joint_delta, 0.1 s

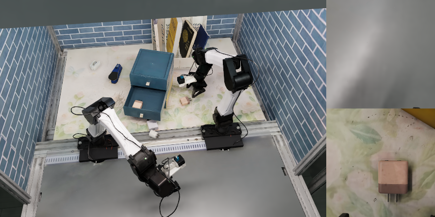R joints 15 83 55 -61 -21 -88, 214 -186 95, -9 35 -93, 98 22 -1, 71. L joints -143 110 85 -46 -30 -77, -290 -19 122, 9 -57 -81, -88 -42 20, 60. Camera -696 67 1150, 61 -7 -79, -11 -99 0

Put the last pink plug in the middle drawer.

R470520485535462489501
